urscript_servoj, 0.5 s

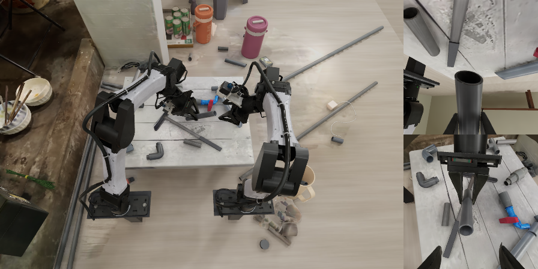R joints -10 80 68 -65 -48 -75, 286 -152 487, 28 71 -65, 94 -33 4, 61. L joints -27 117 96 -64 40 -99, 316 -51 407, -22 -61 -76, 94 -34 0, 21. Camera -178 -49 1177, 47 -3 -88, -3 -100 2
servoj([-0.1723, 1.4038, 1.1883, -1.1330, -0.8372, -1.3142]) # right
rq_move(85) # right
servoj([-0.4729, 2.0379, 1.6758, -1.1153, 0.7038, -1.7288]) # left
rq_move(197) # left

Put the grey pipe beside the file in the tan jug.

servoj([-0.0741, 1.3949, 1.0800, -0.9494, -0.8237, -1.1417]) # right
rq_move(88) # right
servoj([-0.4729, 2.0370, 1.6725, -1.1116, 0.7044, -1.7292]) # left
rq_move(233) # left
